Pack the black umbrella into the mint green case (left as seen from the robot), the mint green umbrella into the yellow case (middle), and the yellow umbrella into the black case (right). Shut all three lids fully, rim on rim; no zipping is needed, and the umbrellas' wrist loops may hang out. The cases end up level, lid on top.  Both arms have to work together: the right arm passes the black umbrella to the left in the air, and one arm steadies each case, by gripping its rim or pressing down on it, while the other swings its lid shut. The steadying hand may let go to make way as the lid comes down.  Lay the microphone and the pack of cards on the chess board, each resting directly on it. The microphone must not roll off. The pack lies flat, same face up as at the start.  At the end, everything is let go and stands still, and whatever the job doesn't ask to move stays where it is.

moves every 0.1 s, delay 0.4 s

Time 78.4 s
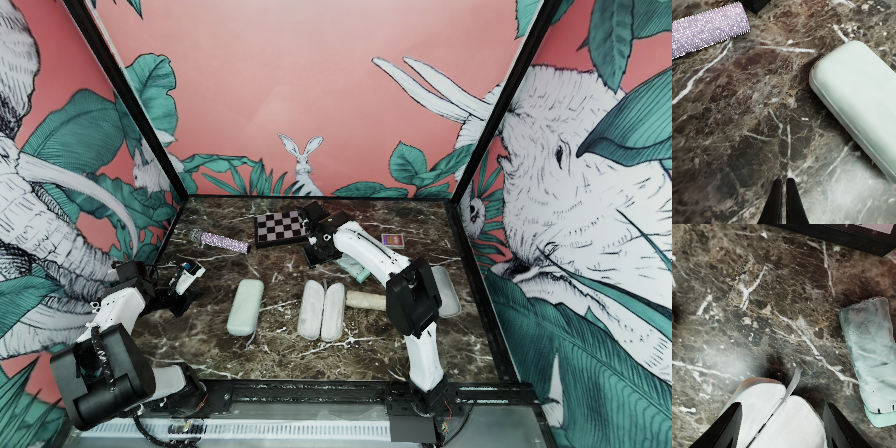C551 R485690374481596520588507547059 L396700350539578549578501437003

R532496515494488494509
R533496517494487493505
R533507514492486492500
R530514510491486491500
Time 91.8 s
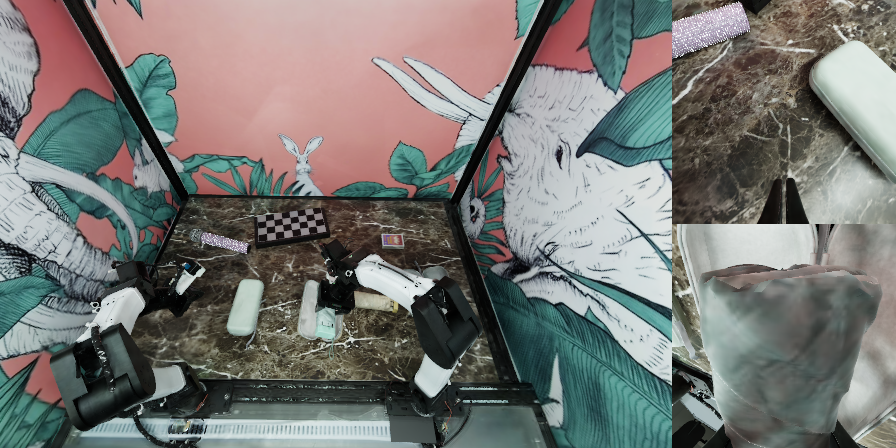C551 R489701337459589483591541494046 L396700350539578549578501437003

R491493506503501508490
R491491506503501508490
R491490506503501507490
R491489505503501506490
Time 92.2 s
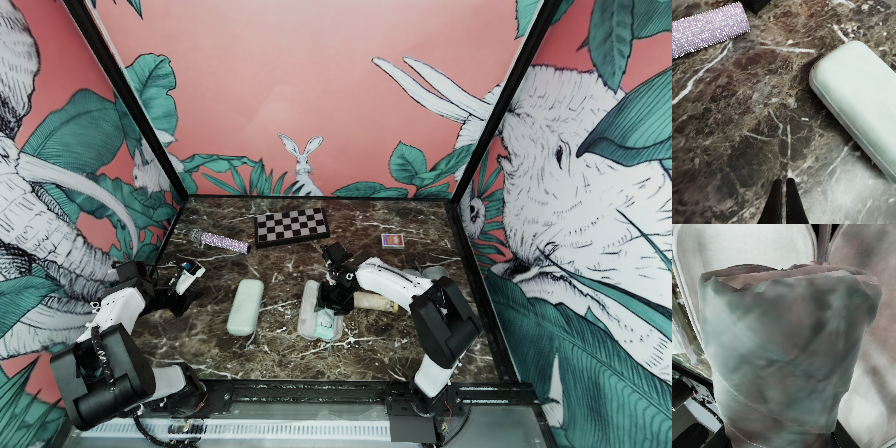C551 R489703337456589485590543493046 L396700350539578549578501437003

R491488505503501506490
R491488505503500506490
R492488505503500506490
R492488504503500506490
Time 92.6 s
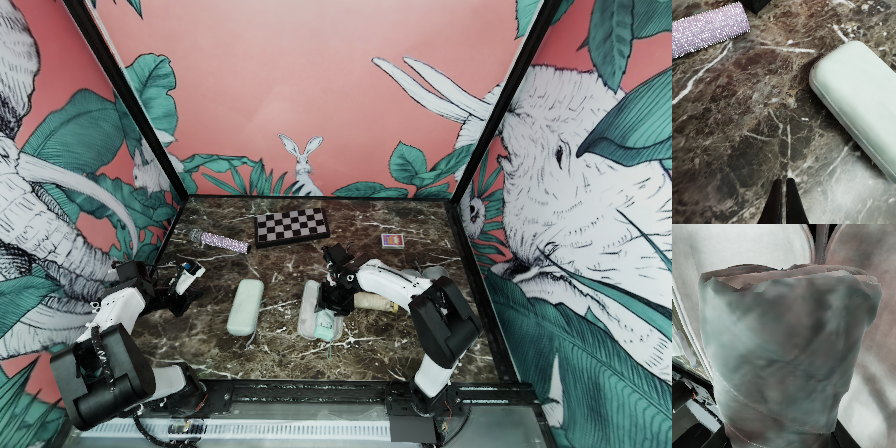C551 R489704338455588486589544492047 L396700350539578549578501437003

R492488504503500506490
R492488504503500506490
R492488504503500506490
R492488504503500506490
R493488503503500505490
R494489503503500505490
R494489503502500505490
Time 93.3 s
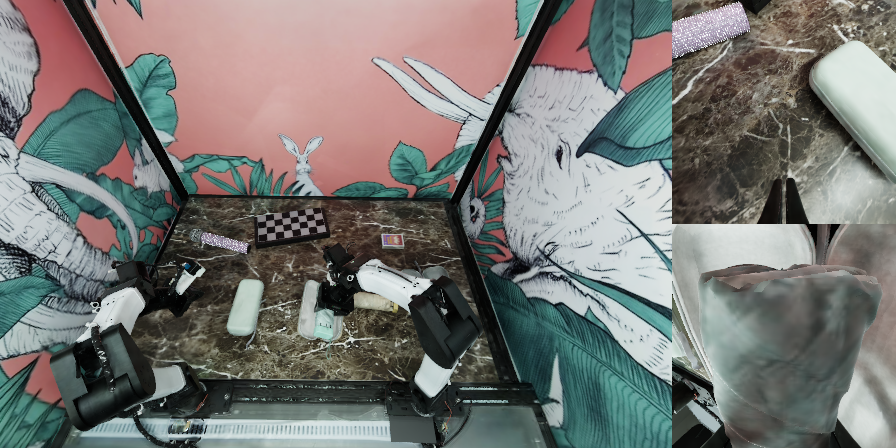C551 R488704338454588486589545492047 L396700350539578549578501437003

R494489503502500505490
R494488503502500505490
R494488503503500504490
R494489503503500504490
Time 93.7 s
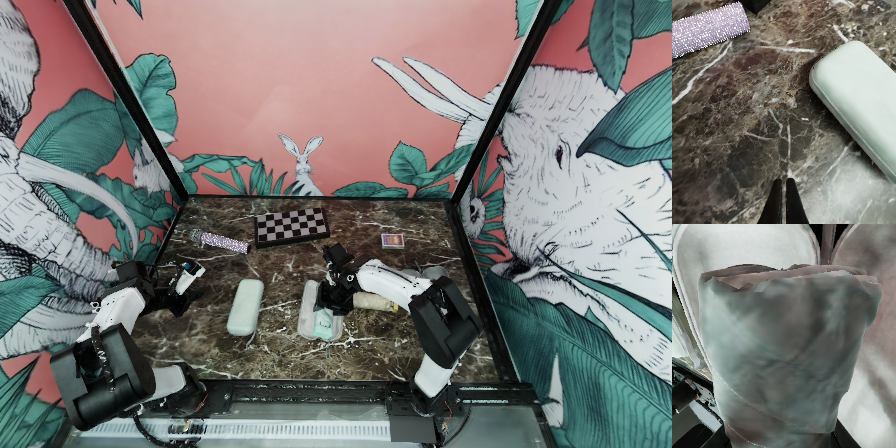C551 R488704338454588487589546492047 L396700350539578549578501437003

R494489503503500504490
R495489504503500504490
R495489504503500504490
R495489504503500504490
R495489504503500504490
R495489504503500504490
R495489503503500504490
R495489503503500504490
R493491503503500504490
R492494504503500504490
R492495504502500504490
R491498503502500504490
R491501502501500504490
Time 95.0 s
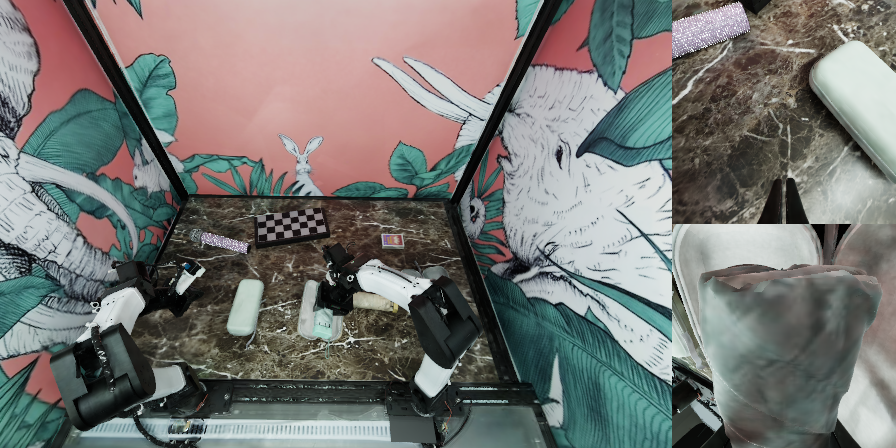C551 R488704338453587487588546491047 L396700350539578549578501437003

R491503502501499503490
R490504502501499503490
R489505502501499503490
R489504501501499503490
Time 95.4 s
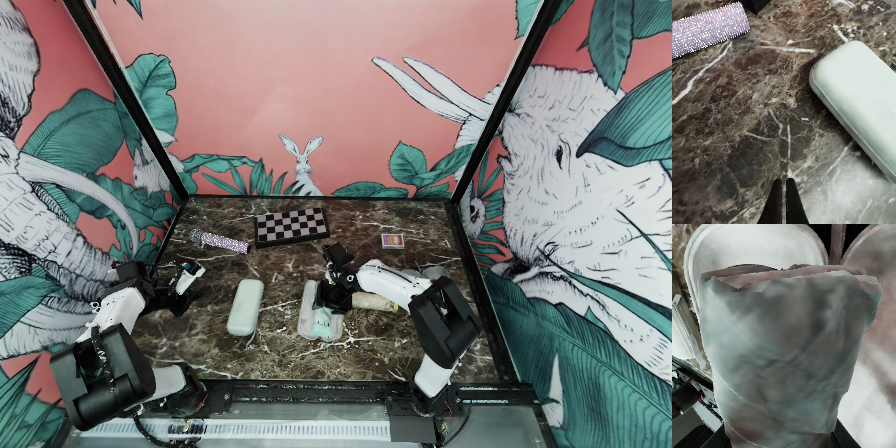C551 R487704339452587488587548491047 L396700350539578549578501437003

R489504502
R490504503
R490503503
R489501505500499498490
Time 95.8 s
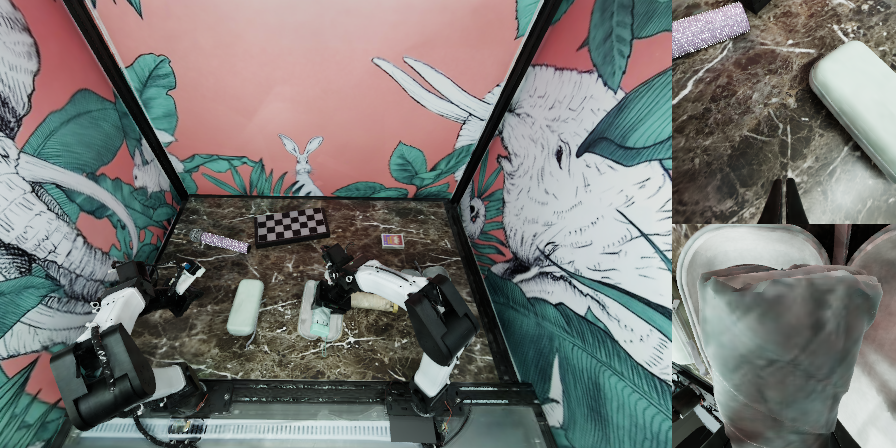C551 R486706340451586489587548491047 L396700350539578549578501437003

R488499507500499495490
R488497508501499494490
R490495509502499492490
R494496508501500490490
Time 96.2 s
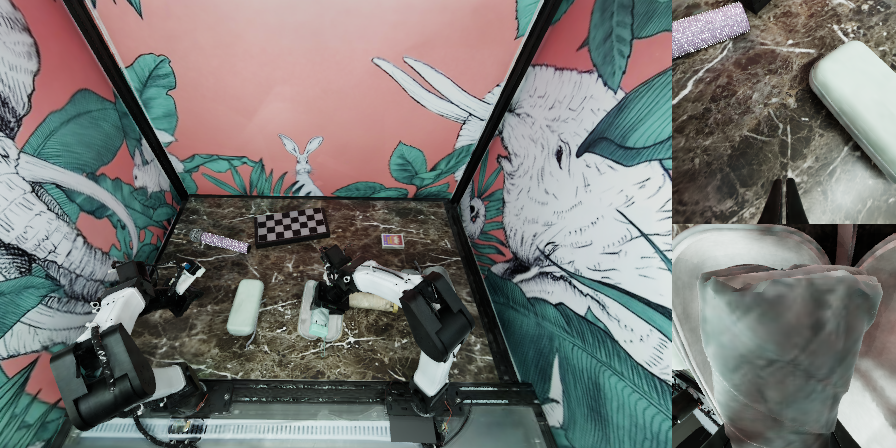C551 R485708341451586488587548491047 L396700350539578549578501437003

R495498508501500489490
R495499507501500487490
R496500506501500484490
R496500505502501485490
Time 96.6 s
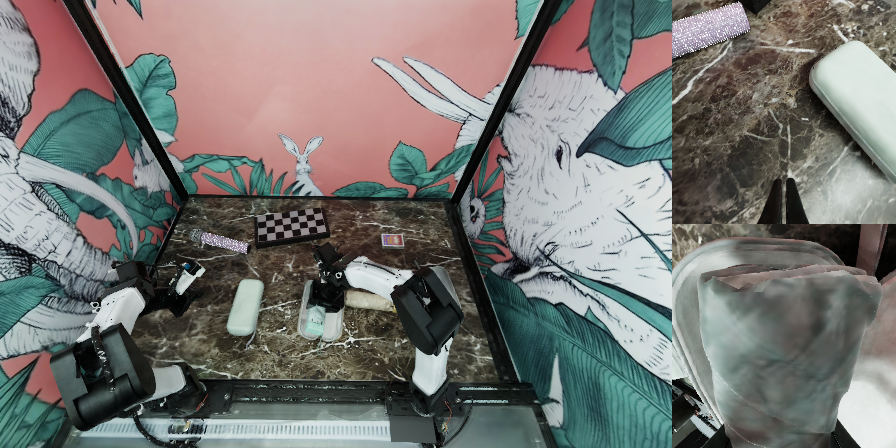C551 R482709342456589487590543491047 L396700350539578549578501437003

R497501505502501483490
R500501504503501481490
R500501505503501482490
R501502503504501482490
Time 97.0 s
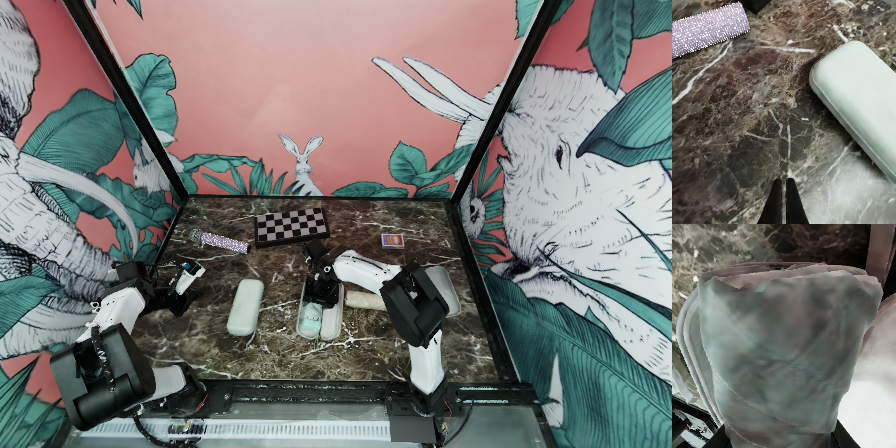C551 R479710345467593486594532492046 L396700350539578549578501437003

R502503501504502480490
R502503501504501481490
R502504500505501480490
R505503499506501479490
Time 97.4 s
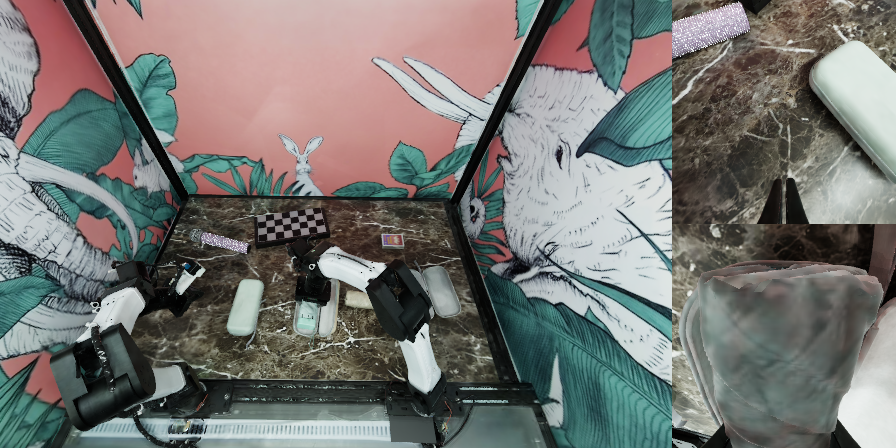C551 R477711346481597488598519493047 L396700350539578549578501437003

R506502500506501480490
R507503499506501480490
R508503499506500479490
R509502499506500480490
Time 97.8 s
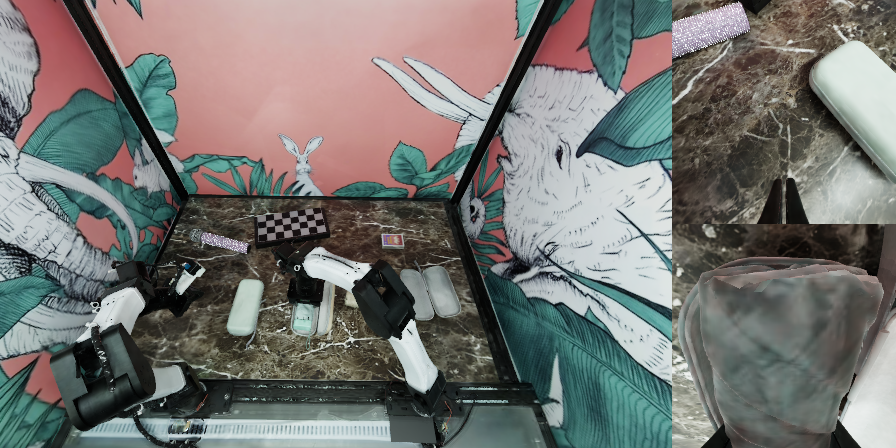C551 R475713346496599491600504493047 L396700350539578549578501437003

R510502499506500483490
R512502499505500486490
R512501500504500488490
R509502501503500490490
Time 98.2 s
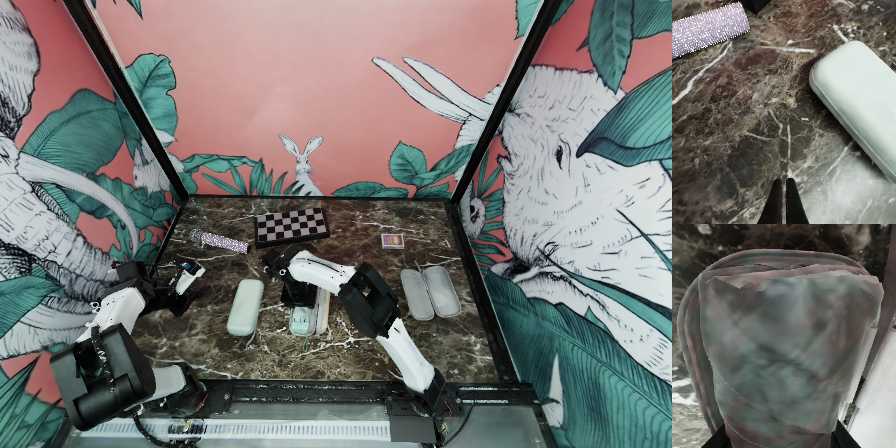C551 R473716346511599495599489492047 L396700350539578549578501437003

R509505501503499491490
R509507501503499492490
R509510501503499493490
R509513501503499493490
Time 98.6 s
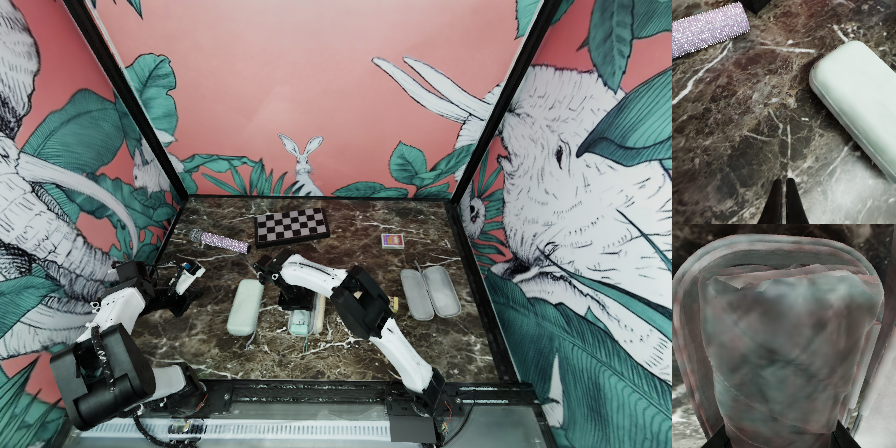C551 R474717345518598497598481492047 L396700350539578549578501437003

R509515501502499493490
R500500500500500500490
hold
hold
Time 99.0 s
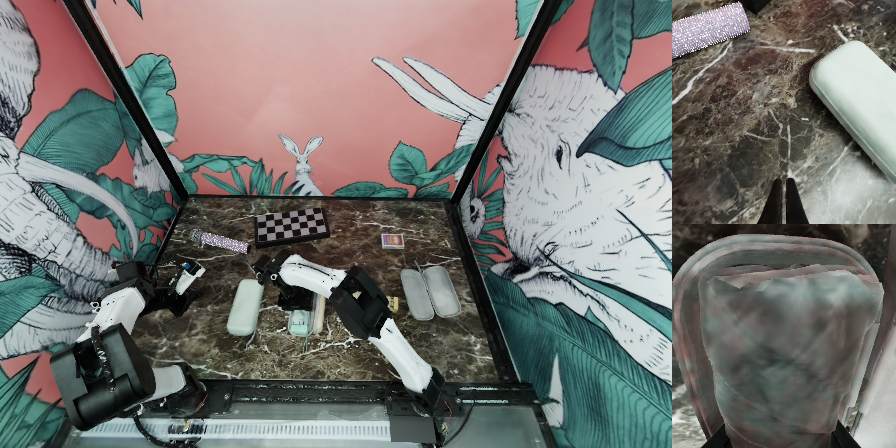C551 R474717345519598497598480492047 L396700350539578549578501437003

hold
R501501501500500499509
hold
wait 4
R500501501501500500514
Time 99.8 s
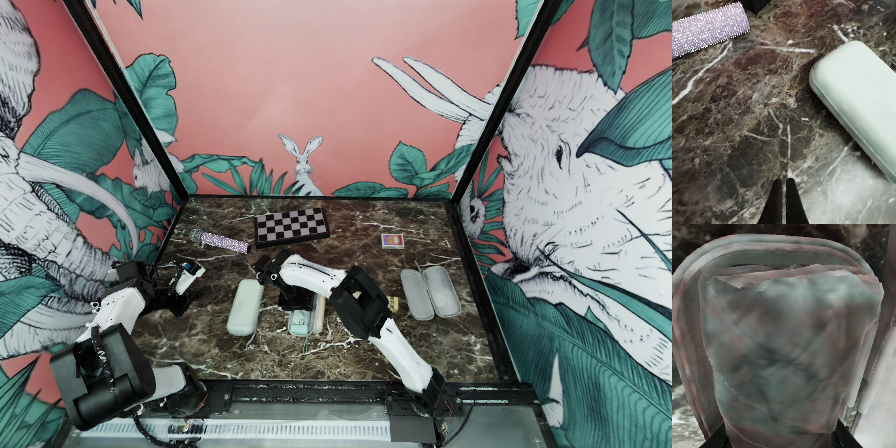C551 R474717345520598497598480491048 L396700350539578549578501437003

R499501500501500500509
R498501500
R498502500
R498502500
R498502500
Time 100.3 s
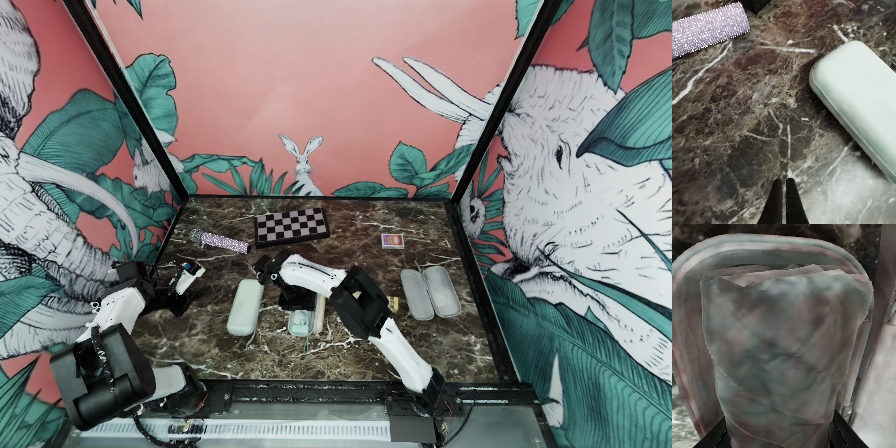C551 R474717345520598497597480491056 L396700350539578549578501437003

R495488501
R493473501
R491460501
R495453498502500503500 L505494499500504500500
R502454493502499503500 L510489498500508500500
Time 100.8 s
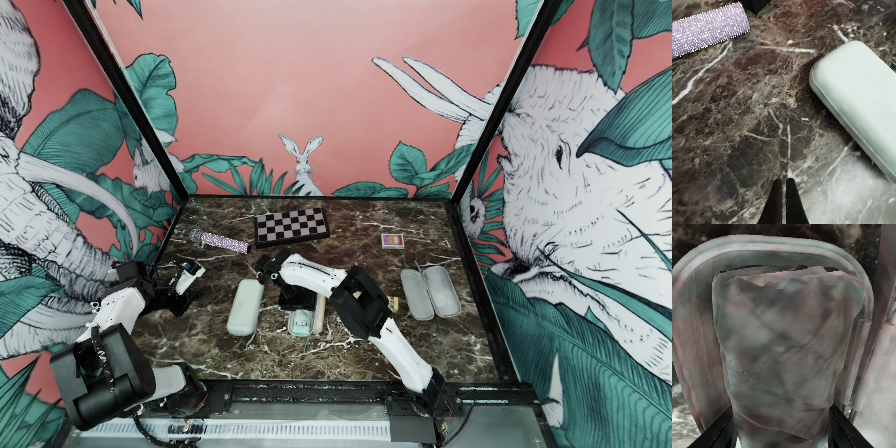C551 R474717345520598497598480491058 L396700350539578549578501437003

R509455489502499503500 L513484498500511500500
R508456491502499503500 L512485499501509500500
R508450494504499506500 L524490495500512499509
R510449496505499508500 L537495492500515499509
